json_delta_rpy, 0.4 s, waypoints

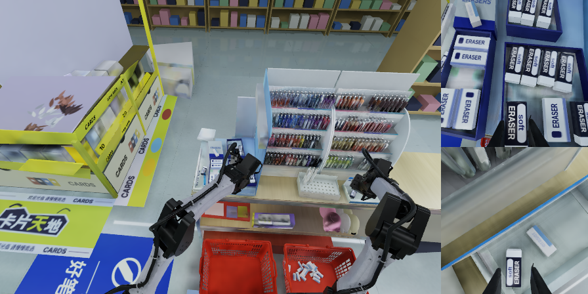R 441 -599 61, 43 -34 -84, -63 -78 -1, 26. L 473 -25 125, 67 3 -74, 6 -100 2, 20. Camera -62 42 892, 68 -1 -74, -1 -100 0

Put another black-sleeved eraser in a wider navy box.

{"right": {"position": {"x": -4.0, "y": 6.7, "z": -14.5}, "rotation": {"roll": 0.3, "pitch": 1.8, "yaw": -0.5}, "grip": 0.27}, "left": {"position": {"x": 0.0, "y": 0.0, "z": 0.1}, "grip": 0.10}}
